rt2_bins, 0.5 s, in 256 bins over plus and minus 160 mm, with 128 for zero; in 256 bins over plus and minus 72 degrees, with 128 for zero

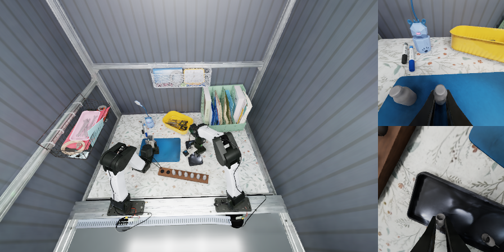R 312 -119 27, -20 9 -98, 85 50 -13, 15. L 420 197 30, 93 -4 -36, -5 -100 -1, 20. Camera -130 -60 892, 63 -1 -77, -3 -100 -1

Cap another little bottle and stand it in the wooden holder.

0 111 145 160 119 140 68 231 128 128 128 128 129 128 214
